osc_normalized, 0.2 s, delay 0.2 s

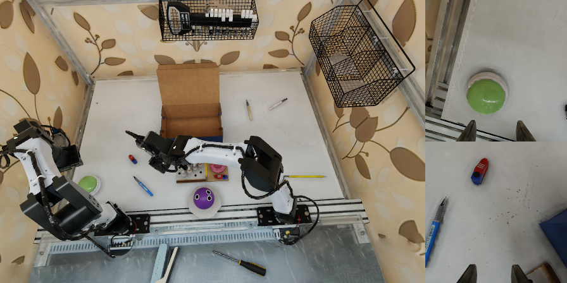R 219 166 101, 29 47 -83, 86 -52 1, 32. L 198 456 144, 16 6 -99, 34 -94 0, 38. Camera -141 -33 889, 48 -2 -88, -6 -100 -1

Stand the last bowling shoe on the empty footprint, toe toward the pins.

[0.010, 0.099, -0.041, 0.025, -0.001, -0.060, 0.31, 0.000, 0.000, 0.000, 0.000, 0.000, 0.000, 0.17]
